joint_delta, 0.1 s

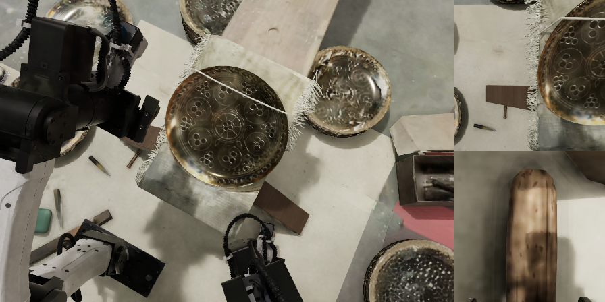R joints 49 111 9 25 17 31, 151 -100 47, 36 -3 -93, 24 -96 12, 64. L joints 13 76 97 -83 7 12, 273 243 468, 48 0 -88, 0 -100 0, 94. Camera 155 2 1039, 20 10 -98, 47 -88 0

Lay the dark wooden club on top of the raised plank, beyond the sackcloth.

R494553501568502498499
